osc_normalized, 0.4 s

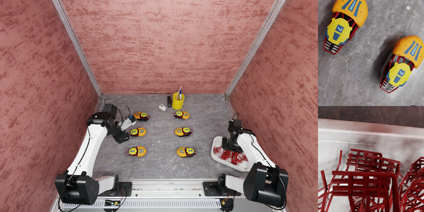R 205 -386 79, 8 -23 -97, -31 -93 20, 34. L 241 247 187, 20 -27 -94, -77 -64 1, 59. Camera -113 59 888, 63 -1 -77, 0 -100 1

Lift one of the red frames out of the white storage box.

[-0.028, 0.208, 0.418, 0.073, -0.047, 0.014, 0.41, 0.000, 0.000, 0.000, 0.000, 0.000, 0.000, -0.25]
